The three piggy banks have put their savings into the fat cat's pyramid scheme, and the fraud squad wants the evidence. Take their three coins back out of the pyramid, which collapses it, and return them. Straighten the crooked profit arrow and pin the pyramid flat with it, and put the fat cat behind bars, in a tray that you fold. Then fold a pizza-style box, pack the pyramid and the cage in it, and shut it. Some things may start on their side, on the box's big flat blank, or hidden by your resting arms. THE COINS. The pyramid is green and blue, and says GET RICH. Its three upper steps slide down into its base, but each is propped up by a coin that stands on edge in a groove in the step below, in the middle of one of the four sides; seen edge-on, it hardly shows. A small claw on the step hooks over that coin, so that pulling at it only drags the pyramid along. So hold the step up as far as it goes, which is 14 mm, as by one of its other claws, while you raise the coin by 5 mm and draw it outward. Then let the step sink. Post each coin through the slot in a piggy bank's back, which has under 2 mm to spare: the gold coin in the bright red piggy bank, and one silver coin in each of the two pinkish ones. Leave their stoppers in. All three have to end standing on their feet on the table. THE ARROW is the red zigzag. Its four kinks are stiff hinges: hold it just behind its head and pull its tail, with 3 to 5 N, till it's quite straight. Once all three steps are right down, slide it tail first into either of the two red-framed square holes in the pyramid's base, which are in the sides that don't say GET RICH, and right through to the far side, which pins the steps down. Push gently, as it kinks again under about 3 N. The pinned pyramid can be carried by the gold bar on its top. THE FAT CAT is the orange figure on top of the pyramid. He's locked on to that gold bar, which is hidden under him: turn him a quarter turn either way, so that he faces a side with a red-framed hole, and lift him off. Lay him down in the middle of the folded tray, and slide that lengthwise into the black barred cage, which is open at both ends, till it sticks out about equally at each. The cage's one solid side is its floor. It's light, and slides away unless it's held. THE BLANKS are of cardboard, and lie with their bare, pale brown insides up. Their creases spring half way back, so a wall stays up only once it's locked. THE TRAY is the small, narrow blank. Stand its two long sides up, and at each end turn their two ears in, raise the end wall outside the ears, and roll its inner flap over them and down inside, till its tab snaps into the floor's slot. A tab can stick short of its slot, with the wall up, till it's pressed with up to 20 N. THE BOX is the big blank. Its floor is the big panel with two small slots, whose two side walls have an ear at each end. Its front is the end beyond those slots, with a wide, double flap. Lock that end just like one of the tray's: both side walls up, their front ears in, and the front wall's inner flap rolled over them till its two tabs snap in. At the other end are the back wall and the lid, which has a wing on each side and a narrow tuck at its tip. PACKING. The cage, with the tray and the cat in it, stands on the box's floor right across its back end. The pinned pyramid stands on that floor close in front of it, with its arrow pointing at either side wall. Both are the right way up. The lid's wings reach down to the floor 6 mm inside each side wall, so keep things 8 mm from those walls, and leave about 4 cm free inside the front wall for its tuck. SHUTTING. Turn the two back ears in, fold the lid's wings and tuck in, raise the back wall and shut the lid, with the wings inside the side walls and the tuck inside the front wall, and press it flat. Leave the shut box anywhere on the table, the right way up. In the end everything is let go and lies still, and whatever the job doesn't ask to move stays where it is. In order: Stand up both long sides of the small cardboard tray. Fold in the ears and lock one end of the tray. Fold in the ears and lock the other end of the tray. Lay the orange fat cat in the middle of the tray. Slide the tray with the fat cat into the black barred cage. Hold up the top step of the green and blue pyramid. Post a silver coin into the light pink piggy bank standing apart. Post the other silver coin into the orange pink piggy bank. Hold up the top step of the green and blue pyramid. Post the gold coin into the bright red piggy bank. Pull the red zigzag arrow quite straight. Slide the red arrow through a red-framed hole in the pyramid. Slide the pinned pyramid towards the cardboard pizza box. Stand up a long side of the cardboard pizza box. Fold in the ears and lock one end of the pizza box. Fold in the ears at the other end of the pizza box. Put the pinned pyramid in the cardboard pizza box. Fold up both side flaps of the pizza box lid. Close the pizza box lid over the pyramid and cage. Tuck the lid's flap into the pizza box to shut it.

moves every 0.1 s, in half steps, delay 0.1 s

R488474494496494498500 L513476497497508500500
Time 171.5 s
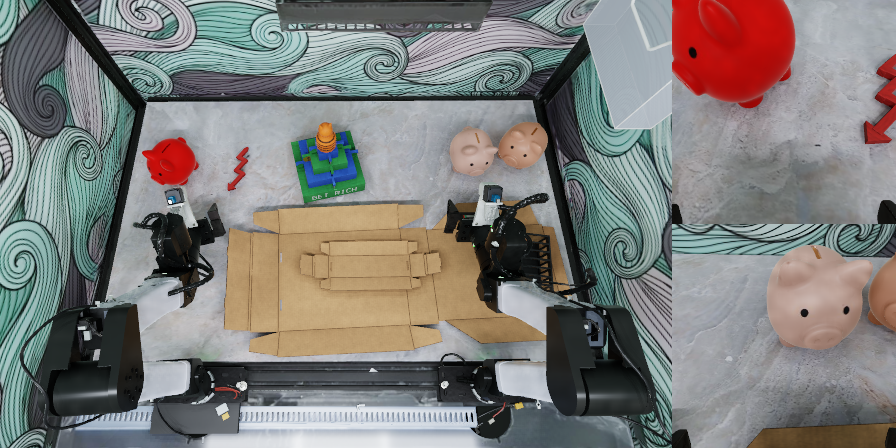C569 R577702342500541591600499500098 L412708340479552583597502524098

R474446490492488499500 L528450493494516499500
R462404477483484498500 L542410485490522500500
R451376470478480497500 L552378482488528501500
R447384455464478495500 L560378473480532500500
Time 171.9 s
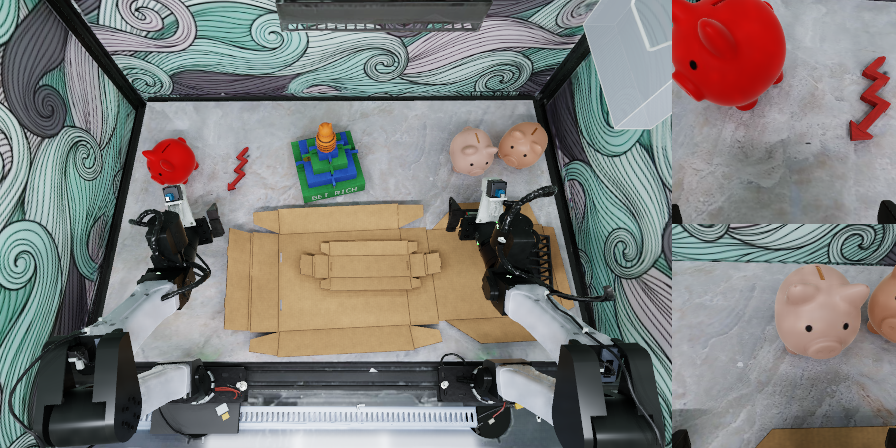C569 R574686341496541591600499505098 L416695340484552584598502517098

R452416438449478494500 L561400458470534501500
R456448430438480492500 L559424446460534501500
R455458426434480490500 L557432440457534503500
R455444423439480490500 L557428440458534502500
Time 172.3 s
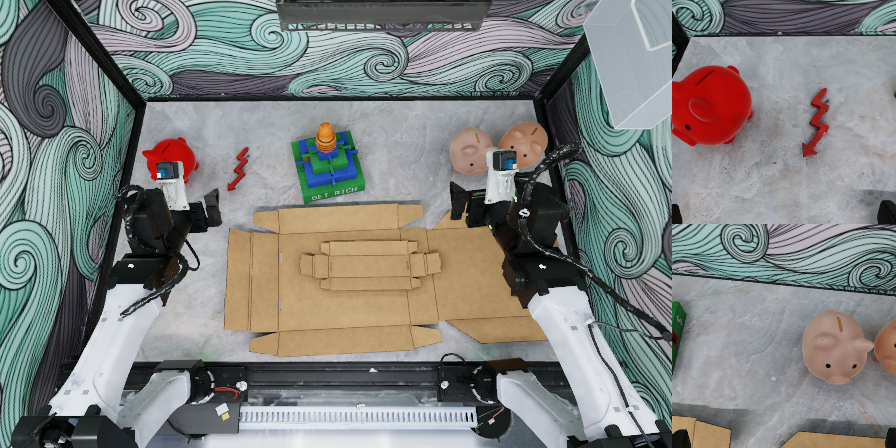C569 R567666337489555583599499514098 L424676337496559581600503502098

R457430425444480490500 L557422443461532502500
R463440427448482492500 L557414443463532501500
R469452431453482491500 L557414443463534501500
R480482439459486494500 L545442447466528501500
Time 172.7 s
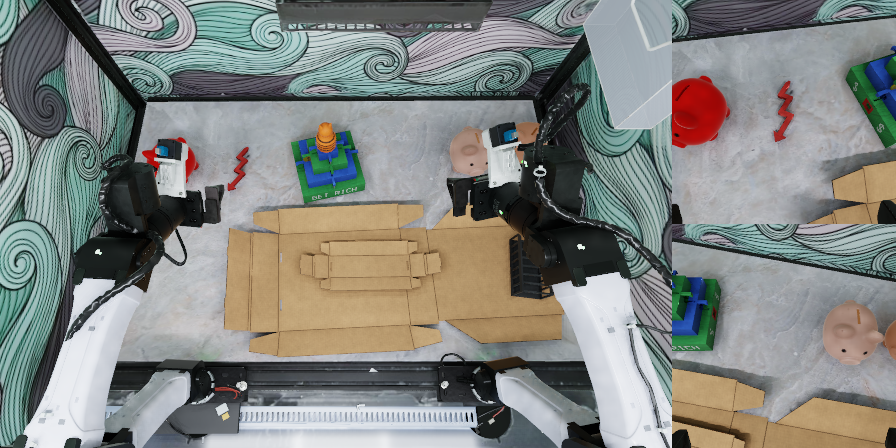C569 R560649331484569570597499523098 L432657334508568573599503487098

R486502450468490495500 L535470450471522502500
R492510461476492496500 L526492455474518502500
R492504471485494497500 L519496465478514502500
R491494482492494499500 L517488476486512501500
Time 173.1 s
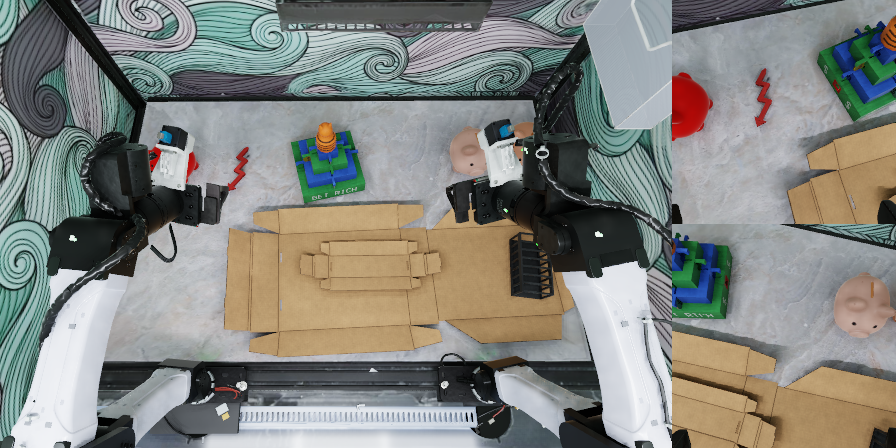C569 R559649326484578561597501525098 L436652329513575564598501479098

R492490486494494499500 L514484482493510501500
R493490491497494500500 L515482483494510499500
R492492493 L515480486494510499500
R492494493 L516476488496510501500
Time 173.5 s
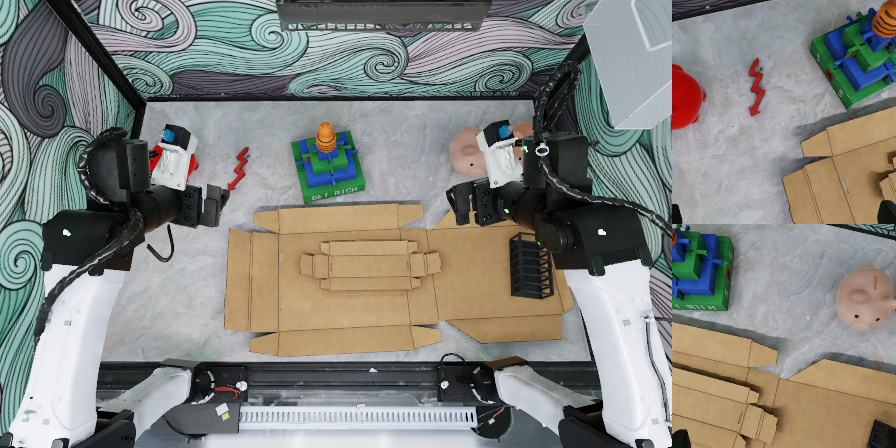C569 R559648325483579559597501526098 L437650327514577562597501477098

R492492493 L514480489497510500500
R494492495 L511486489497508500500
R494492495 L508492491497506500500
R492492496 L508492494
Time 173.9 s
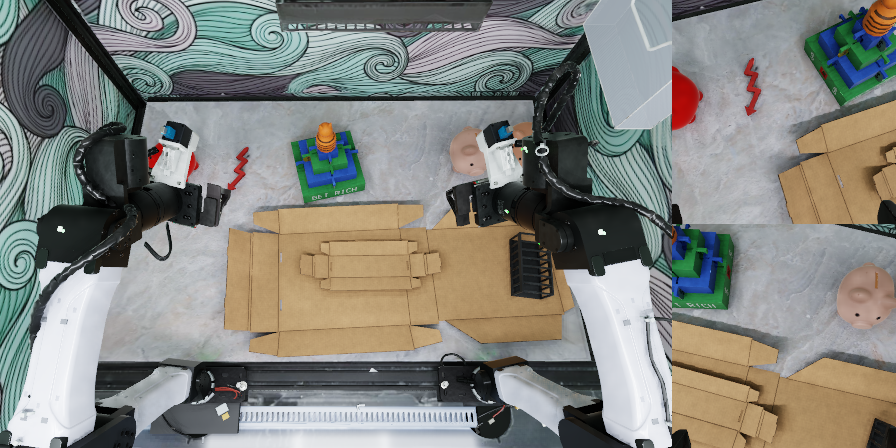C569 R559648325483579559597501526098 L438649327515578560597500475098

R492492496 L508492497
R492492496 L508490497
R494492495 L508490497
R492492496 L508488497
R495492496 L508488497
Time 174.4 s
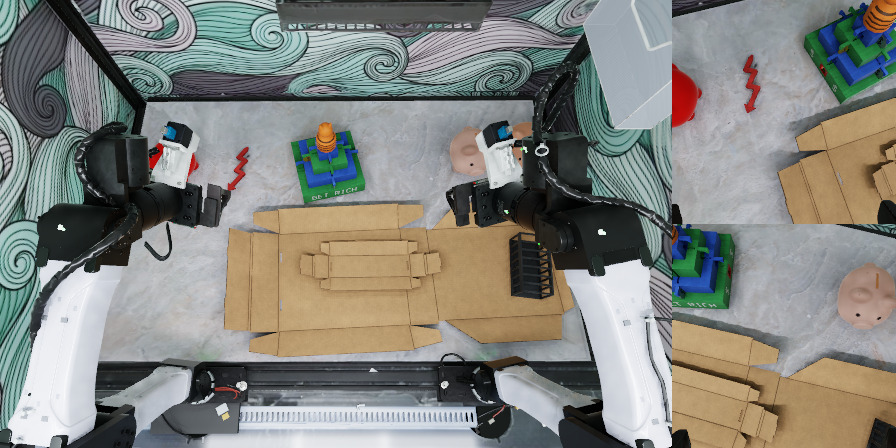C569 R559648325483579559596501527098 L438649327515579559597500475098

R495492496 L508488497
R495492496 L508488497
R495494496 L508490497
R495494496 L508492497
R496494498 L505496496
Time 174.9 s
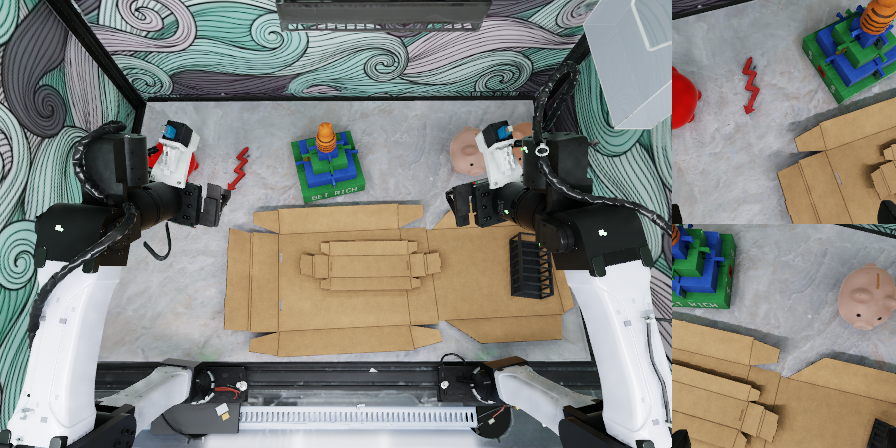C569 R559648325483579559596501527098 L439648327516579560597500474098

R496494498 L503498498
R496494498 L503498498
R496494498 L503498498
R496494498 L502498499
R496496498
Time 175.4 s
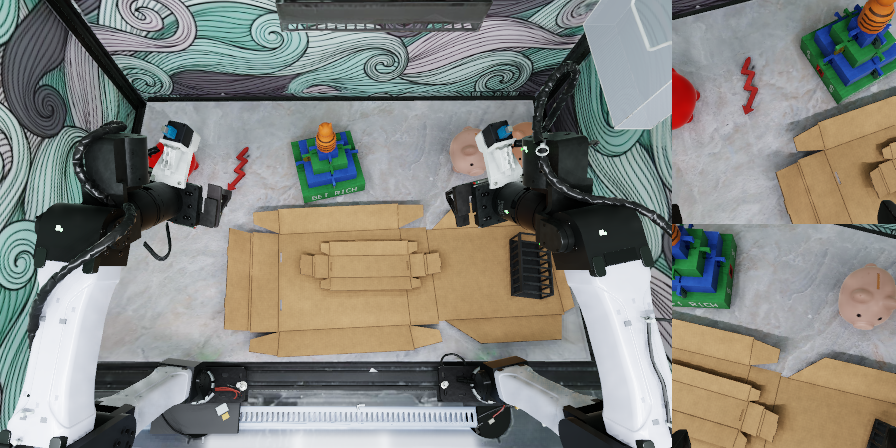C569 R559648325483579559596501527098 L439648326516579559596500474098

R496498498
hold
hold
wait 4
R493518501498488501500 L511502491510504510495
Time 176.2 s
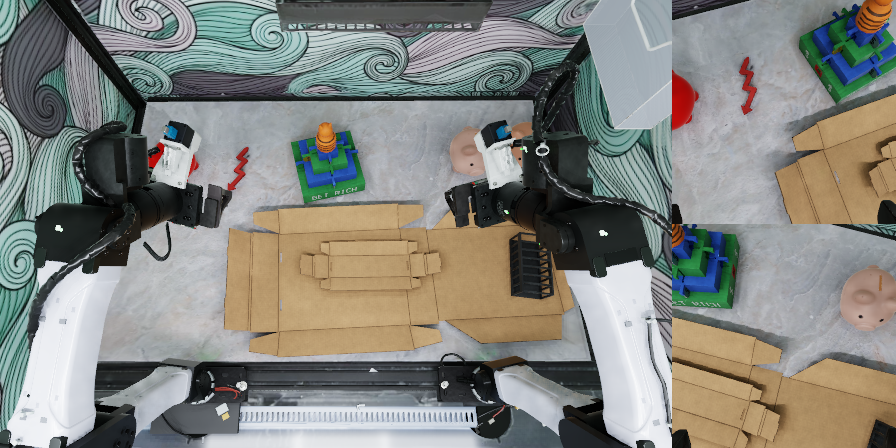C569 R558647325482579559596501528098 L439648326517579559596500473098

R487536503495476504500 L519508482518508519495
R471568492489450506500 L549534465520518532486
R456592483483430508500 L564554455523526543489
R444606470476416511500 L576568454522530548483
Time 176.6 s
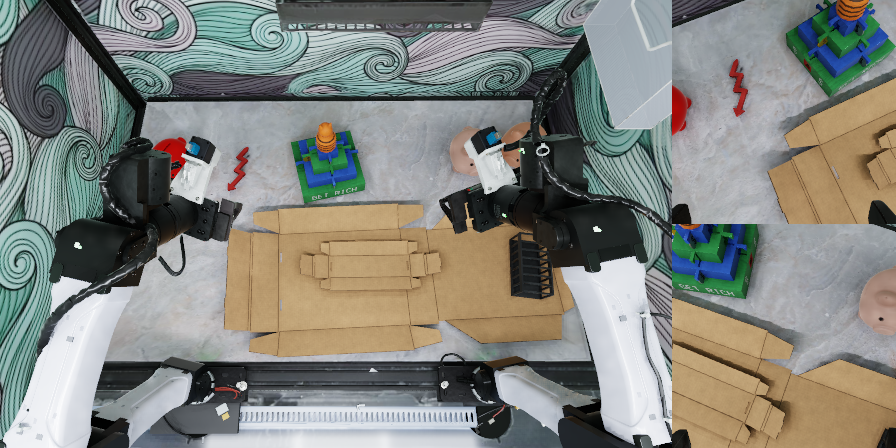C569 R555655323471582550589505545098 L449653319517577561591512460083

R436610461473406514500 L573574461522528551489
R432604454474402515500 L573580466522526554484
R429600448475400517500 L575588469523524556489
R429592448479400519500 L574586465523524556483
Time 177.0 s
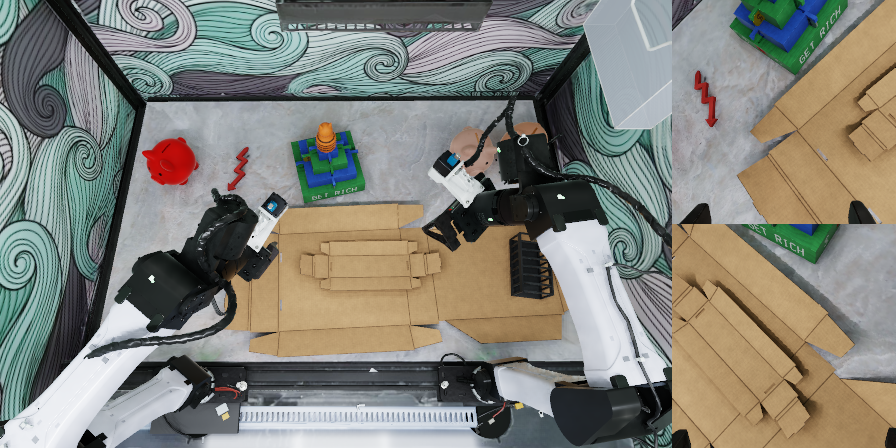C569 R546671320451585519561517578098 L466666309513578562571536440062

R433588450480402520500 L573584463523524553489
R438586450479406522500 L572576462525526552484
R443582453478412520500 L572572459527528550489
R458578469479434519500 L575574457527530550483
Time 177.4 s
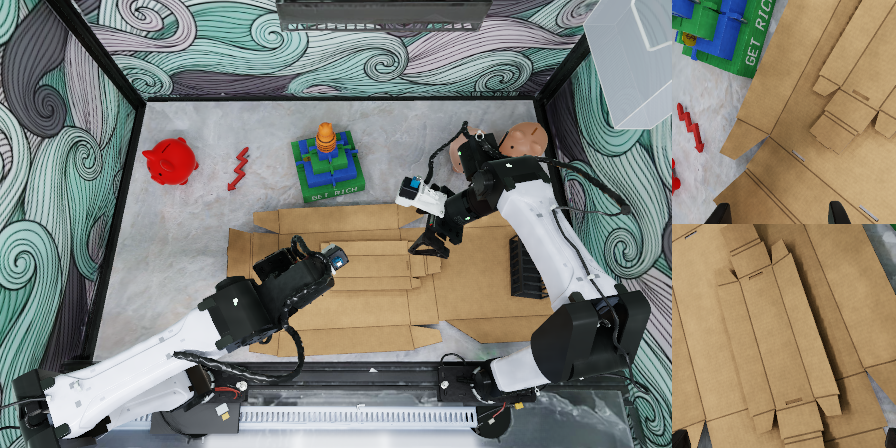C569 R537688317444582485518530594098 L482680299507576564543556429042

R471578479478454514500 L574576455525530552489
R489566489479474512500 L568578460525530549484
R494556495481486508500 L564572465524528544489
R498538494483494508500 L547566492522520528494
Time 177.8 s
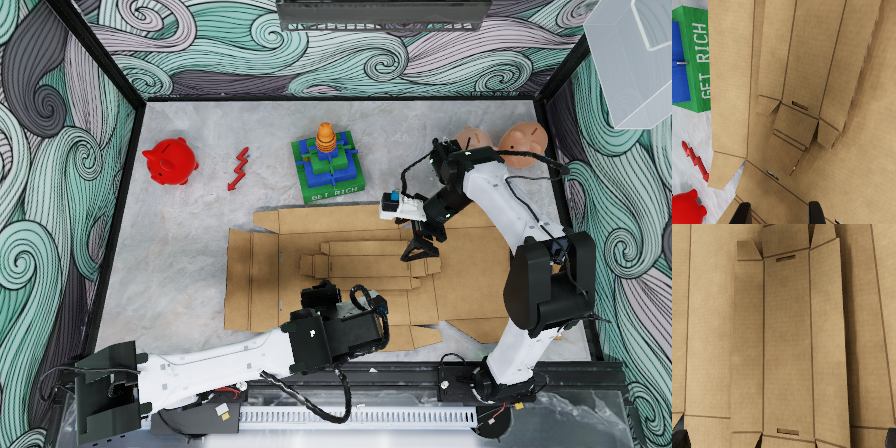C569 R533700318446578469499537593098 L494694290501574567513567427024

R497524492485498507500 L531566511521512517500
R498510491489500506500 L510562525518504506500
R498502491489502506500 L495566529516500505500
R500498487490502503500 L488554527514498505500
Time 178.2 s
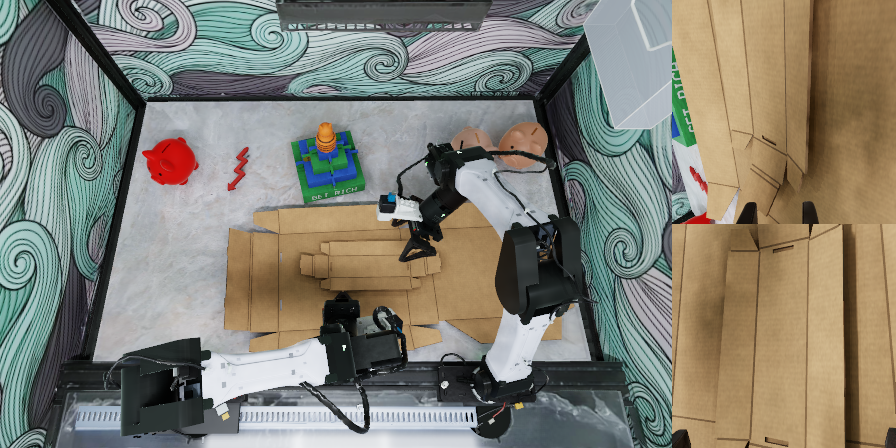C569 R533704318446577465496539592098 L501706288502570571500571430021

R500498487488502504500 L490538526511496504500
R501500484488502504500 L489520521510496503500
R501500484487504503500 L485510517510496503500
R502500483487504503500 L480508513509494505500
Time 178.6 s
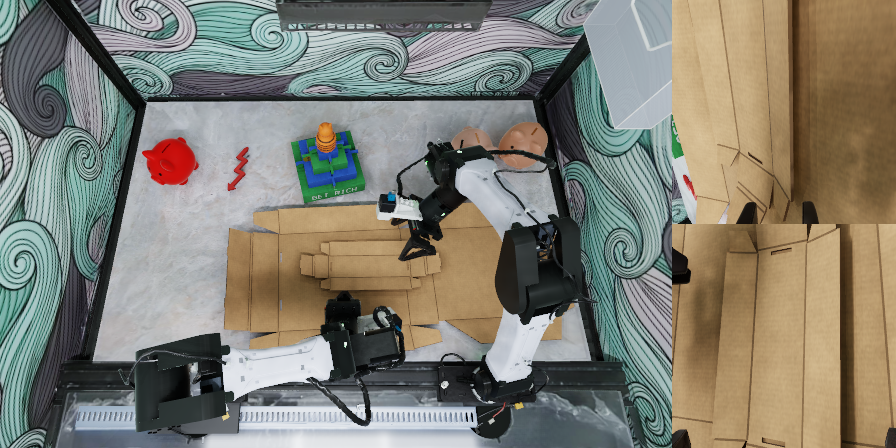C569 R533704319446577466496538592098 L503710290504570572501572430021

R502500483487504503500 L474510512508494507500
R502500483487504503500 L474510512509494508500
R502500483487504503500 L474510512509494508500
R501500482487504503500 L474510512509494508500
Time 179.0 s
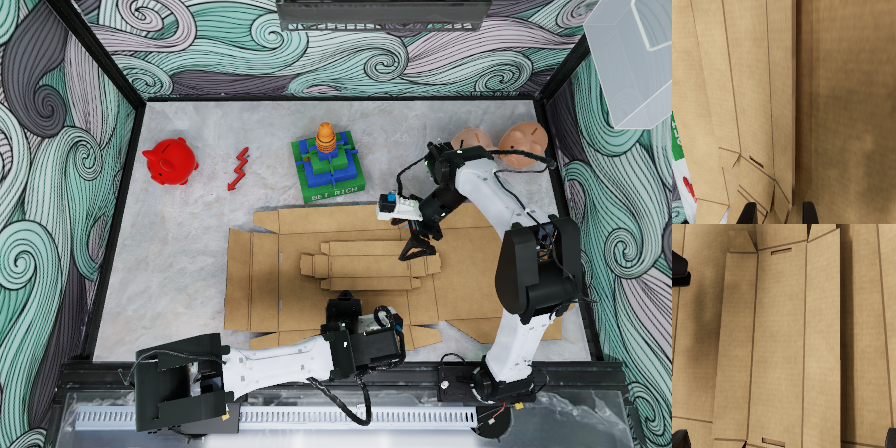C569 R533704319445577466496538592098 L503710290504569572501572430021

R501500482487502503500 L473510511509494508500
R501502482488502501500 L473510511509494508500
R502502483488502501500 L473510511509494508500
R502502483488502501500 L473510511507494509500
R502502483488502501500 L473510511507494509500
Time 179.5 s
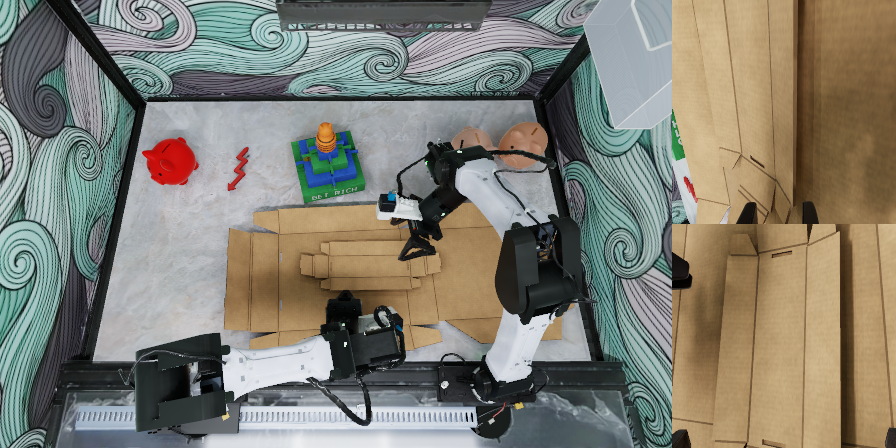C569 R532704319445576466496538592098 L503710290504569572501572431021

R502502483488502501500 L476510511506496508500
R502502483488502501500 L477508510505496506500
R502502483488502501500 L479506509505496506500
R503502485490502500500 L482504509506496505500
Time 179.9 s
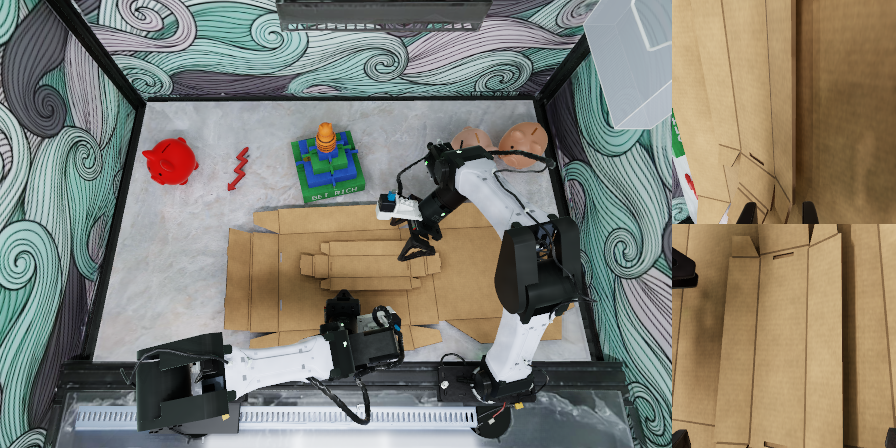C569 R532704318444575465496540592098 L502711290503569573501573431021

R503502488492502499500 L483504508506496505500
R504502489494500499500 L483504508505496504500
R505502491 L482504506504496505500
R504502492 L482504506504496505500
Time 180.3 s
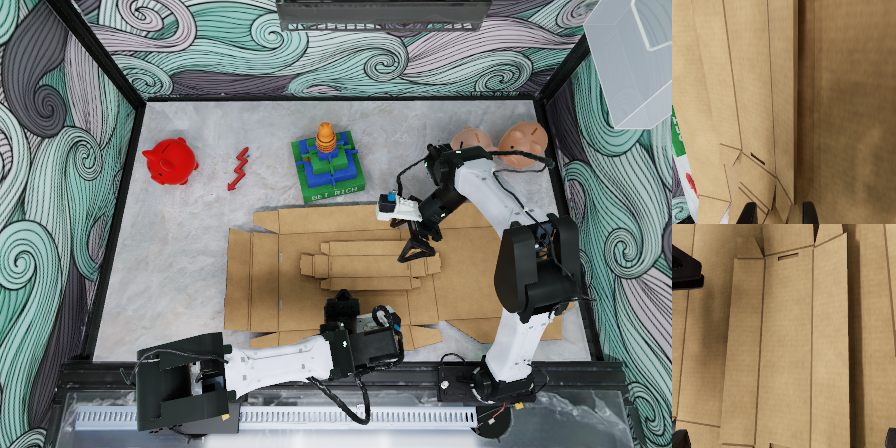C569 R532704318444575464496541591098 L502711290503568573501573432021

R504502492 L482504506504496505500
R504502492 L482504506504496505500
R504502492 L482504506504496505500
R504502492 L484504505504496505500
R504502492 L488502504
R504502492 L492502503
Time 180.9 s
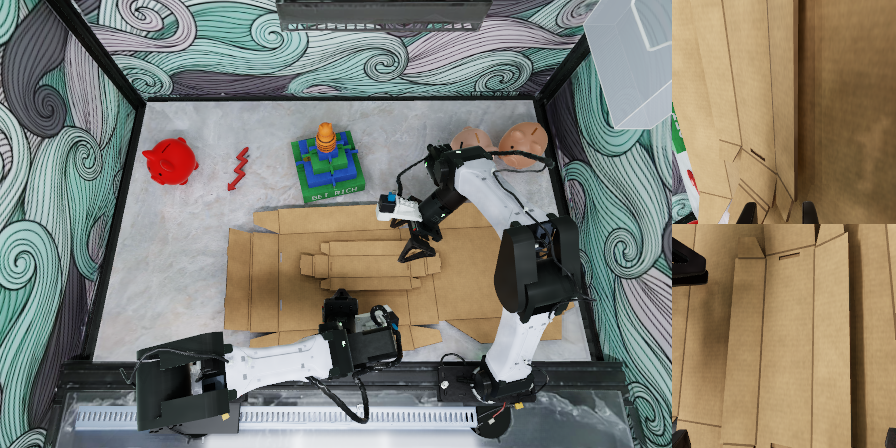C569 R532704317444574463496541591098 L500711291501568574500574432021

R504502495 L494502502
R502502496 L494502502
L496502501
L496502501
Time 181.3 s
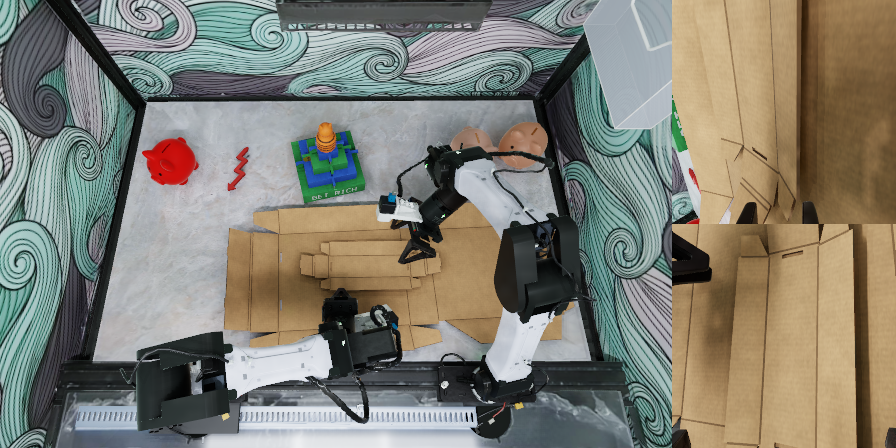C569 R532704317444574462496542590098 L500711291501567574500574433021

L494514505
L493526508
L493538513501496502500
L497540515
L501534514
L504524512
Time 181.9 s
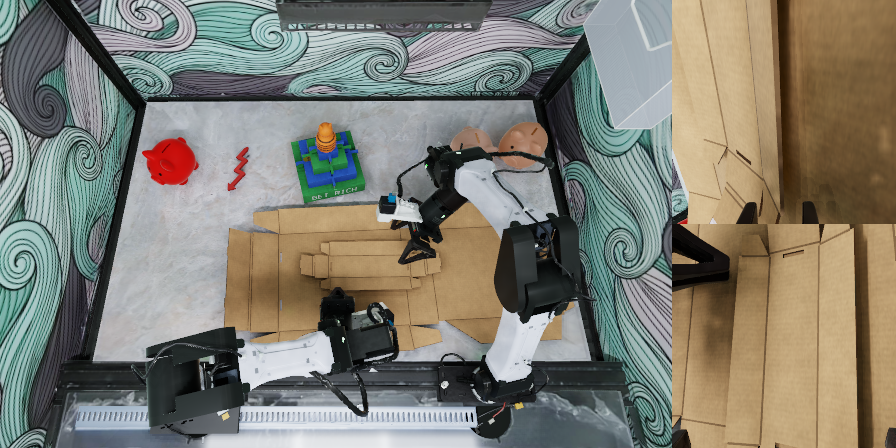C569 R532704317444574462496543590098 L498717293498568574501574432021

L507512515
L506506518
L506502521
L504504518
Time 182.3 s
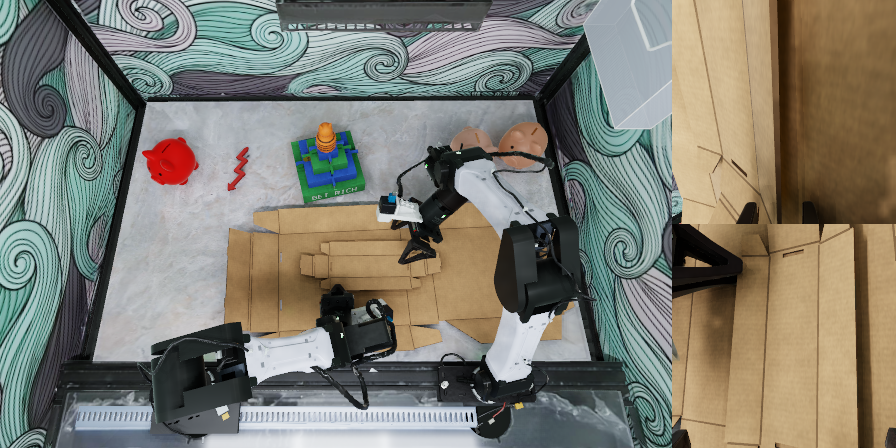C569 R532704317444574462496543590098 L498718296498567574502574433021

L504504515
L503506513
L503506508
L502506503
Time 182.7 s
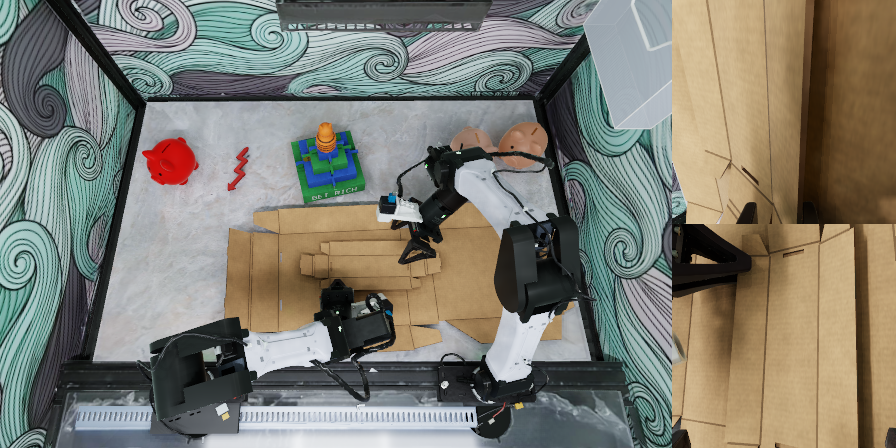C569 R532704317444574462496543590098 L498718298498566575502575434021

L503506498
L503506498
L503508498
L503508498
L503508498
L503508498
L503506498
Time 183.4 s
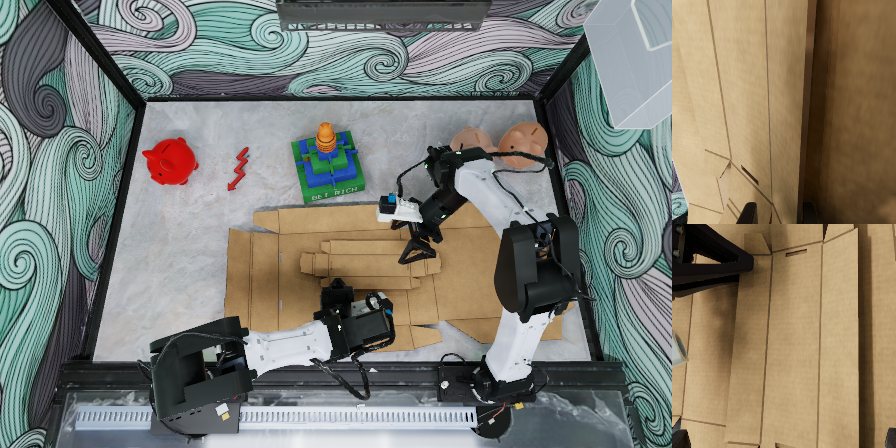C569 R532704317444574462496543590098 L498718298499566575502575434021

L500506497
L500504497
L500504497
L502502496
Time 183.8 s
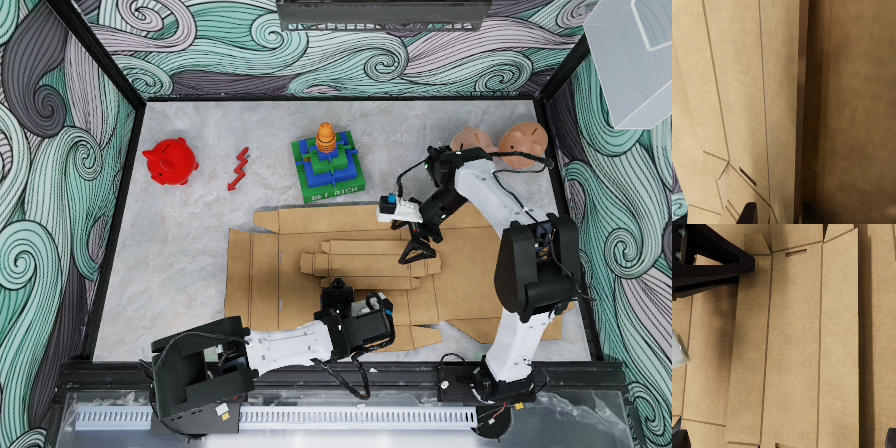C569 R532704317444574462496543590098 L498718298498566575501575434021

L503502498
L500504497
L500502497
L503502498
L502502499
L503502498
L502502496
L502502496
L503502498
L502502496
L500502497
L503502498
L501502494498500501488
L500502490497500502488
L499490493498500501492
L500478497
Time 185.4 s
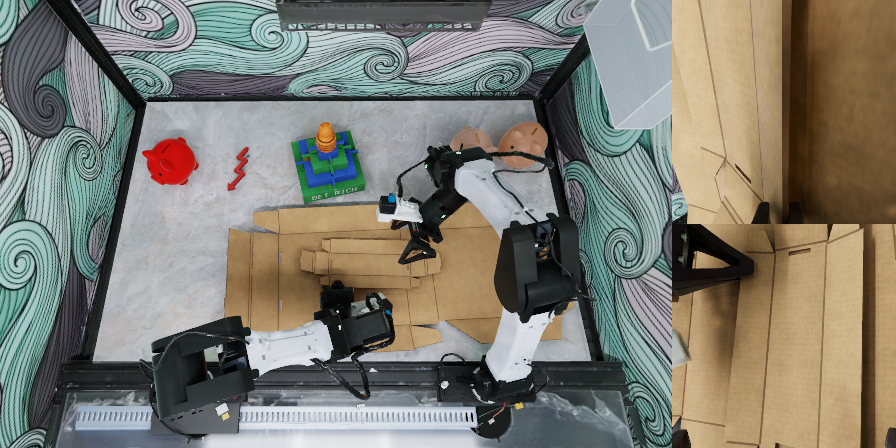C569 R532704317444574462496543590098 L498718298498567575500575433006

L507468502499500496494
L514460505499500493495
L513458500483500491500
L509460495466500489500
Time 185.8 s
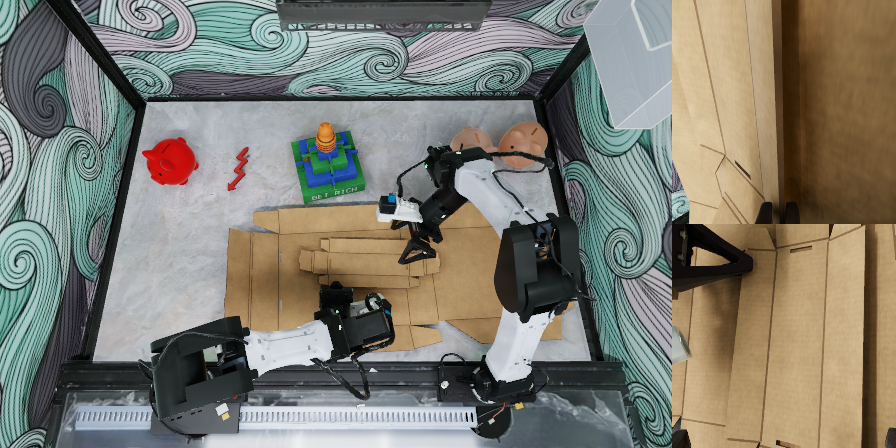C569 R532704317444574462496543590098 L497717298497567574499574432005

L505462491451500490500
L501470482443500491496
L498482471437502494496
L492492463432504497496
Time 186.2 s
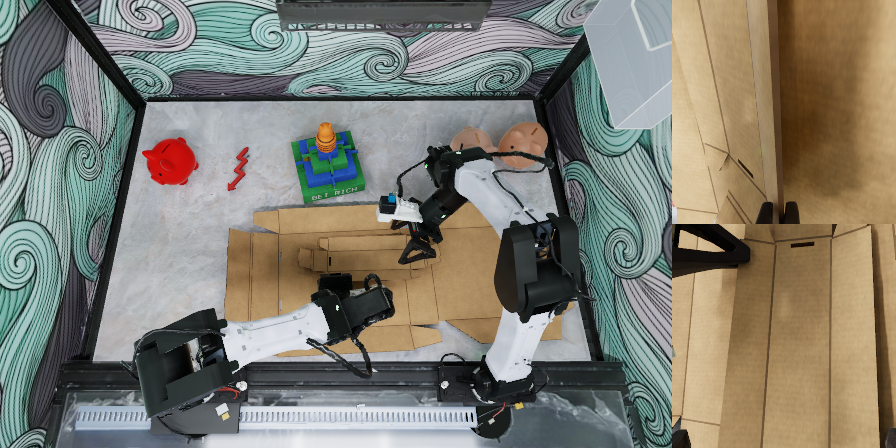C569 R532704317444574462496543590098 L497714300497582558505558418004

R501508502 L493494462448504498496
R501516504 L497492464463506498496
R501532507 L501504466477506500496
R499544511 L505512474484506499496
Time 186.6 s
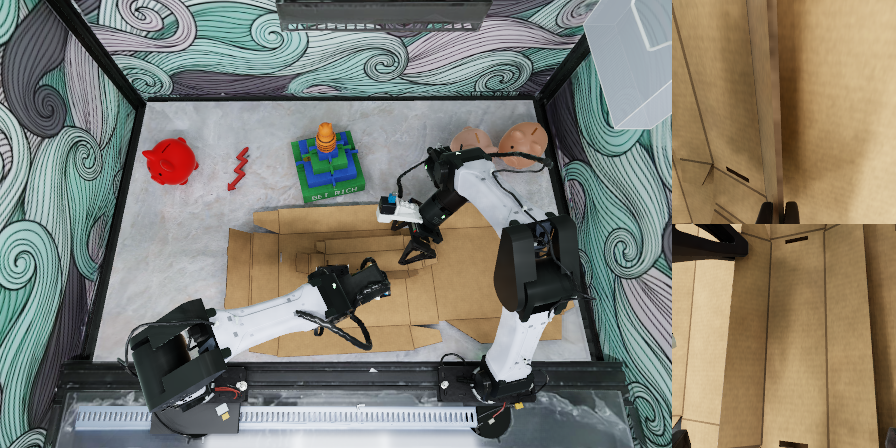C569 R533706316445573461496545589098 L496714298497591542506542410004

R498546514 L508510481490504497496
R496542518506500501500 L508508484490504497496
R498530520508500501500 L504508482489504499497
R498522520508500501500 L504508482489504499497
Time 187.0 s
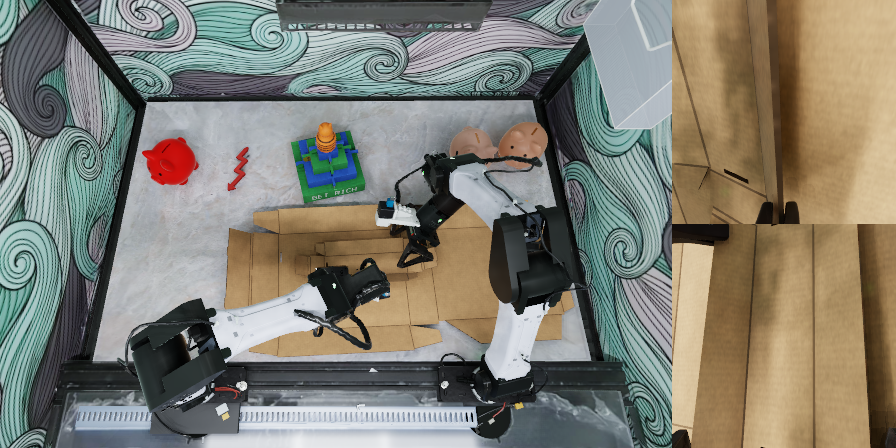C569 R533713316445573460496546589098 L496714298497591542505542409004

R498512514508500501500 L504508482489504499497
R499508511507500502500 L504508482492504499497
R499504511 L504508482492504499497
R499504511 L504508482492504499497
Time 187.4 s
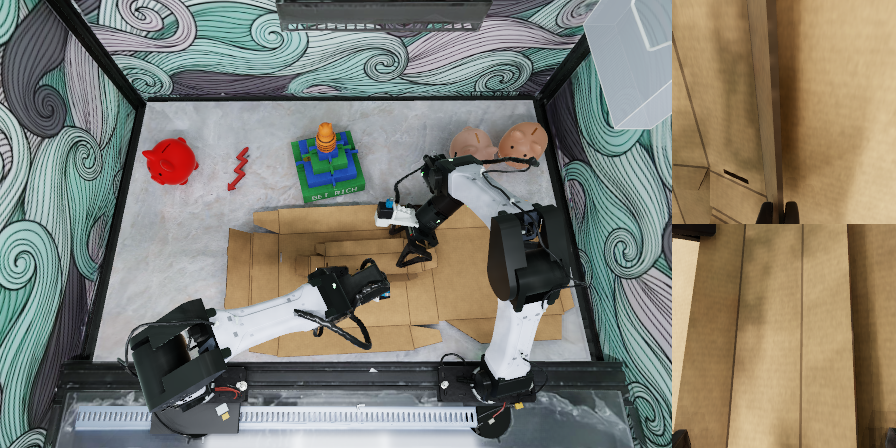C569 R533714317445573461496545589098 L496714298497591542505542409004

R499502511 L503508485492502499497
R497502510 L503508485492502499497
R497502510 L502506486492502499497
R497502510 L502506486492502499497
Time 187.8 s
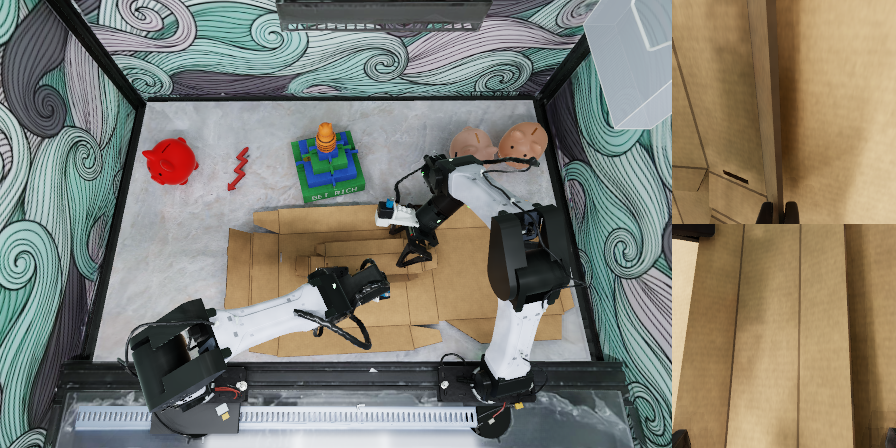C569 R533714317444573461496545589098 L496715298498591541505541409004

R497502510 L502506486492502499497
R497502510 L502506486493502501497
R499502508 L502506486493502501497
R498500507 L503506488493502501497
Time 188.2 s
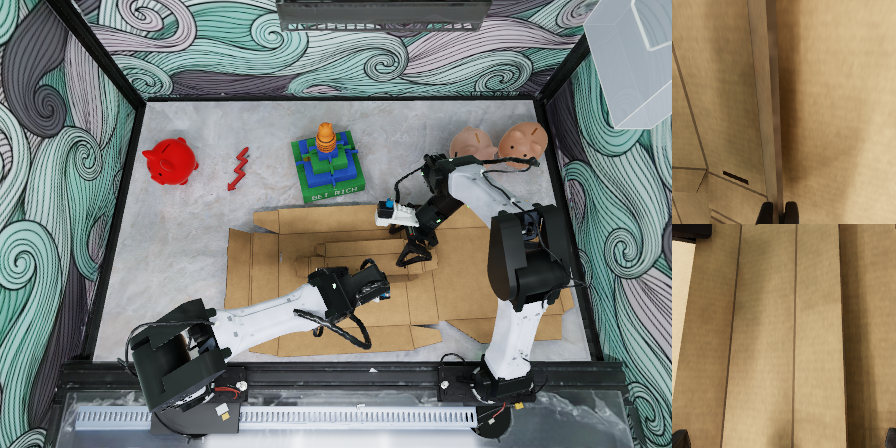C569 R533714318444574462496544590098 L496715298498591541505541409004

R498500504 L501506489493502501497
L501506489493502501497
L501504489493502501497
L501504489493502501497
L501504489493502501497
L503504488494502499497
L503504488493502501497
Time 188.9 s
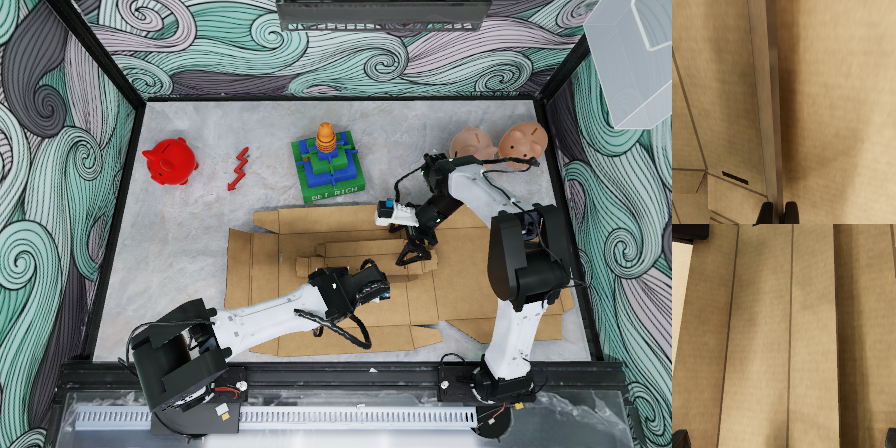C569 R532714318444574462496543590098 L496715297498591540505540409004

L501504489494502499497
L501502492
L501502492
L501502492
L501502492
L501502492
R500502497502502499500 L501502492
R501504492502504499500 L501502492
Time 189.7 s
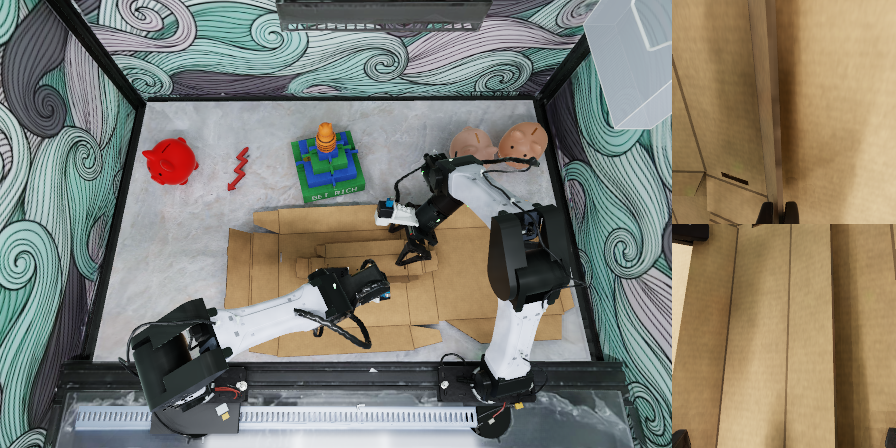C569 R532714318444574462496543590098 L496715297498592540505540408004

R502506480 L499502493
R502504470 L501502494
R501496466 L501502494
R504494459 L501502494
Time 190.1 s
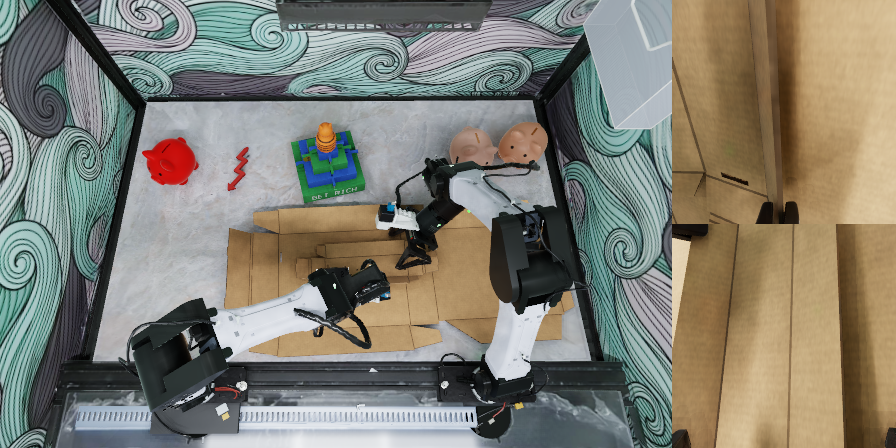C569 R533716315442573464496542591098 L496715297498592540505540408004

R503492465506502495500 L501502494
R503490472511500494500 L501502494
R504488479515500493500 L501502494
R506486488519500492500 L501502494
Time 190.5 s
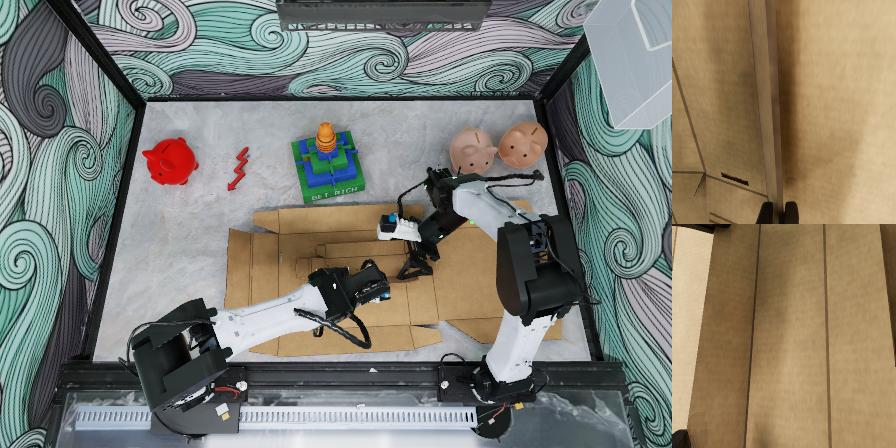C569 R533716310442574465497541591098 L496715297498592539504539408004

R505492486536502495500 L501500494
R505500484551502493500 L502500496
R504504482562502495500 L502500496
R499506488568502496500 L502500496
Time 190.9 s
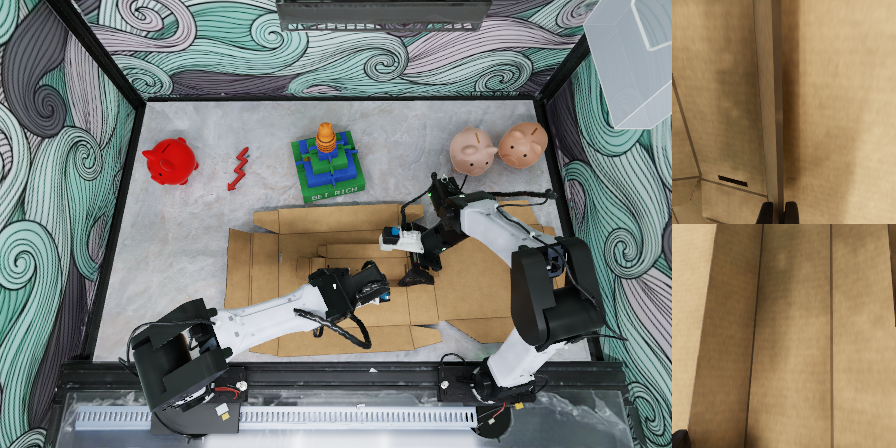C569 R534715307442579482497520598098 L496715296498592539500539408004

R501512504546502494484 L502500496496492495497
R503516520524502492484 L504500499498488494497
R502516519507502492491 L506500501498486491497
R501512507501502494500 L506500501498488491497
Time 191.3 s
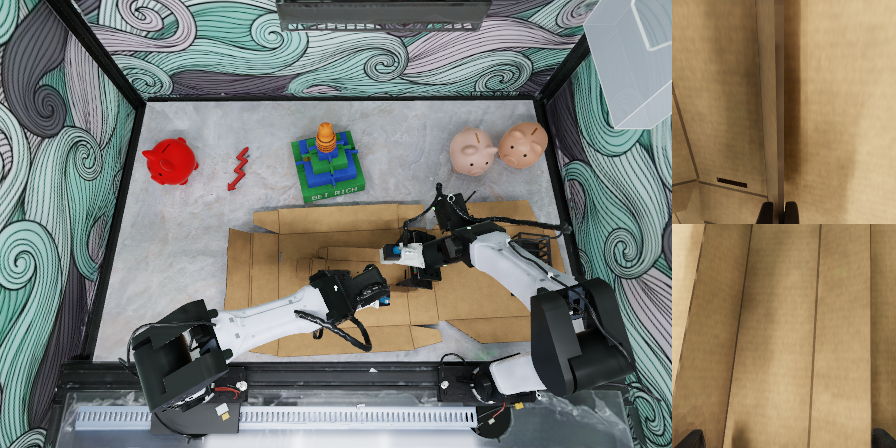C569 R533716308441581497497501600083 L496715296497592539498539408004

R501504502 L504500499498490494497
L503500500498490494497
L503500500498490494497
L503500500498490494497
R502502499 L503500500498490494497
R503502498 L503500500498490494497
